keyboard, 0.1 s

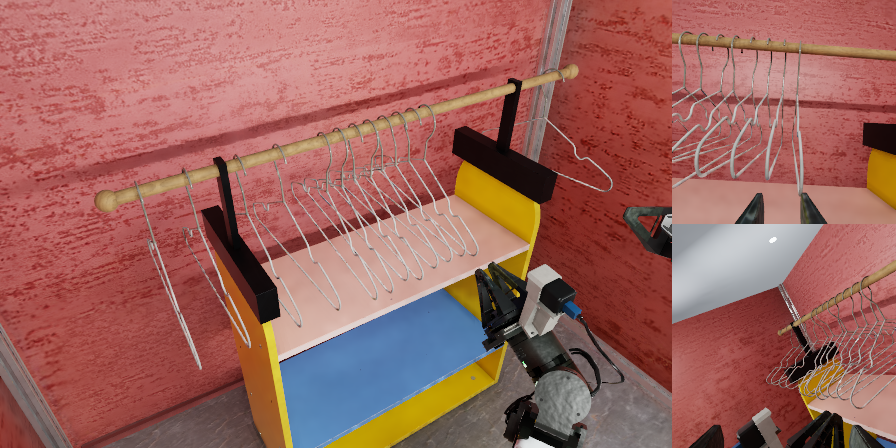R 383 366 513, -91 -39 12, -7 44 90, 69. L 197 462 528, -44 -47 77, 89 -8 46, 21. Camera 952, -2 57 82, 100 3 0

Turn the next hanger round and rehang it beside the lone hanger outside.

L> x1
